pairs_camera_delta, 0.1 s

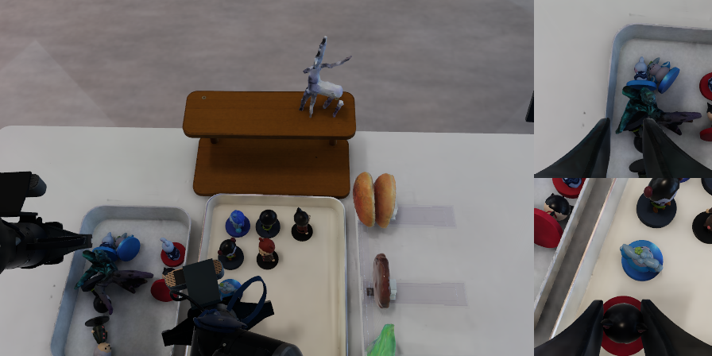R -73 203 799, -9 7 99, 96 -26 10, 23. L -306 91 756, 0 9 100, 100 -5 0, 21. Camera 866, -4 -53 -85

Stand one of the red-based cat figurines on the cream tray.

R: position x=-2 y=+6 z=+9 rotation rx=+0.6 ry=-0.7 rz=-0.8 grip=-23 | L: position x=+2 y=+2 z=+3 rotation rx=-0.9 ry=+0.7 rz=-0.7 grip=+1
